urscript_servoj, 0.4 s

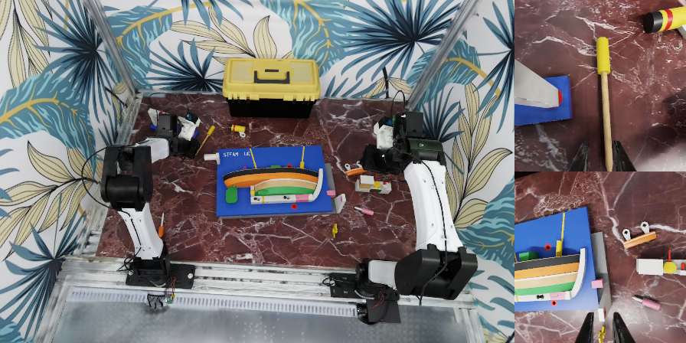R joints -3 73 76 -65 -13 5, 300 -279 225, 44 21 -88, -2 -97 -25, 15. L joints 2 109 63 -7 18 18, 458 267 37, 56 -30 -77, -40 -92 6, 21. Camera -179 10 979, 50 2 -87, 5 -100 1
servoj([-0.0530, 1.2789, 1.3234, -1.1377, -0.2291, 0.0801]) # right
rq_move(213) # right
servoj([0.0358, 1.9006, 1.0914, -0.1231, 0.3197, 0.3108]) # left
rq_move(197) # left

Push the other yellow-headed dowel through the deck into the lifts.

rq_move(217) # right
servoj([0.0103, 1.9544, 1.1267, -0.0912, 0.3003, 0.2863]) # left
rq_move(198) # left
